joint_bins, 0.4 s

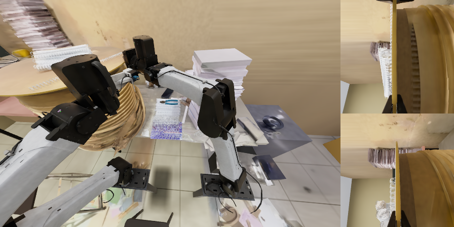R joints 48 123 120 3 -4 90, 433 259 402, 62 79 1, -1 2 -100, 5. L joints -22 41 52 -13 -57 89, 255 281 404, 81 58 -1, -2 1 -100, 5. Camera -66 -4 566, 66 8 -74, 7 -100 -3

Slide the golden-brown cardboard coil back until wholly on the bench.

126 132 134 125 124 128 0 127 132 129 132 126 128 0
